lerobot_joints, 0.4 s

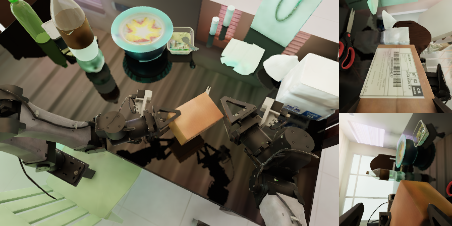R joints 6 71 32 25 -49 67, 327 -145 219, 56 82 -15, 8 -24 -97, 92. L joints -55 93 25 63 -9 -86, 266 -17 157, 69 -72 -10, 0 -14 99, 80. Camera 54 -98 712, 37 17 -92, 42 -91 0
{"right_j1.pos": 5.6, "right_j2.pos": 70.9, "right_j3.pos": 32.1, "right_j4.pos": 24.7, "right_j5.pos": -49.0, "right_j6.pos": 66.8, "right_grip.pos": 100, "left_j1.pos": -54.7, "left_j2.pos": 93.0, "left_j3.pos": 25.0, "left_j4.pos": 63.0, "left_j5.pos": -8.8, "left_j6.pos": -86.0, "left_grip.pos": 87}

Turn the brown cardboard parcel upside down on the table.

{"right_j1.pos": 9.6, "right_j2.pos": 72.5, "right_j3.pos": 33.2, "right_j4.pos": 21.7, "right_j5.pos": -50.7, "right_j6.pos": 71.3, "right_grip.pos": 100, "left_j1.pos": -56.1, "left_j2.pos": 92.6, "left_j3.pos": 28.9, "left_j4.pos": 65.3, "left_j5.pos": -26.9, "left_j6.pos": -89.5, "left_grip.pos": 75}
